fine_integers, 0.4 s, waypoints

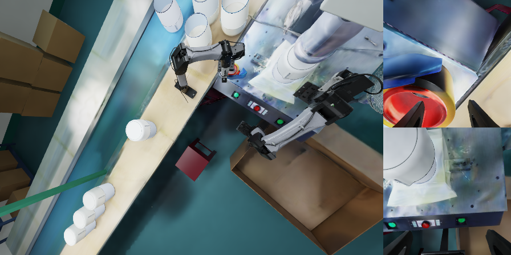R 274 -356 272, 43 -2 -90, -7 -100 -1, 92. L 264 99 49, 1 0 -100, -50 87 -1, 57. Camera -46 -136 969, -18 21 -96, 55 -78 -28
27398,-35643,27231,30600,-1048,6847,9200,26363,9907,4942,-8085,30309,-73,5667

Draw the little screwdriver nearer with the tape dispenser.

24173,-27004,23946,30225,-6216,4764,9200,25737,11985,11011,-11361,29532,530,5710
